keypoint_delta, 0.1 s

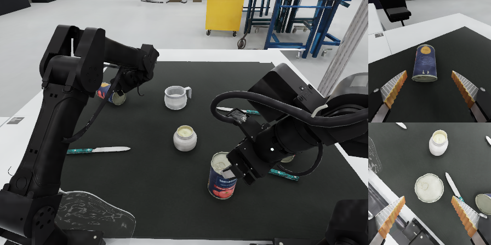R 120 345 272, -34 87 36, 73 1 68, 90. L -262 394 703, -70 51 50, 56 -4 83, 90. Camera 491, 0 65 76, 100 0 0

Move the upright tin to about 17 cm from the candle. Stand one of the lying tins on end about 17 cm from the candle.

L499503499491500496495493493
